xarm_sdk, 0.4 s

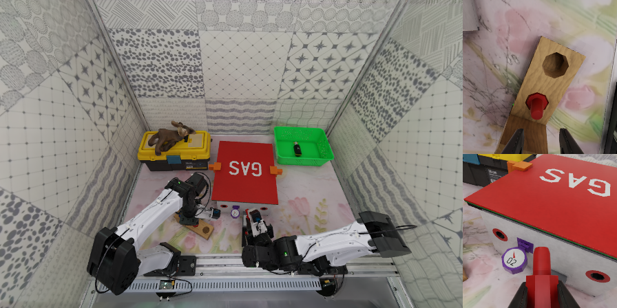R 133 -16 150, 87 29 -40, 35 -93 8, 25. L 153 216 100, -3 -6 -100, -99 10 3, 34. Camera -132 80 886, 63 -2 -77, -1 -100 2
right.set_servo_cartesian([132.8, -15.6, 149.8, 169.0, -66.0, 30.5])
right.set_gripper_position(238)
left.set_servo_cartesian([152.9, 215.7, 99.7, 178.6, -3.5, -95.9])
left.set_gripper_position(317)

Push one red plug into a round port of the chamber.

right.set_servo_cartesian([134.2, -54.7, 114.6, 176.5, -57.1, 8.4])
right.set_gripper_position(0)
left.set_servo_cartesian([156.9, 223.0, 97.0, 180.6, -0.3, -96.7])
left.set_gripper_position(316)
